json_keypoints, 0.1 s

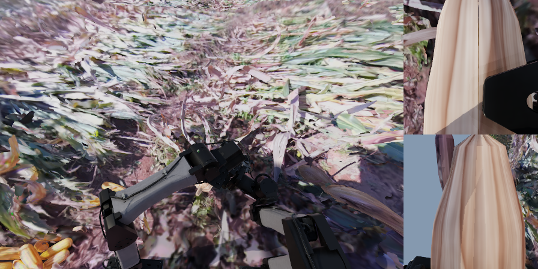R 301 -52 439, 45 86 23, 9 21 -97, 75. L 269 -22 446, 55 0 -83, -39 -89 -25, 60. Camera -113 -19 1023, 70 5 -71, 6 -100 -1
{"right": {"points": [246.1, -155.3, 411.3, 296.5, -62.2, 485.2, 304.7, -41.8, 392.4]}, "left": {"points": [203.4, -21.5, 546.3, 253.8, -57.5, 436.0, 285.2, 13.7, 456.4]}}

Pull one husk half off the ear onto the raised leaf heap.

{"right": {"points": [251.2, -155.6, 409.4, 305.0, -62.0, 476.1, 311.6, -44.8, 396.1]}, "left": {"points": [203.6, -21.6, 546.4, 255.5, -54.8, 437.1, 284.1, 10.5, 455.7]}}
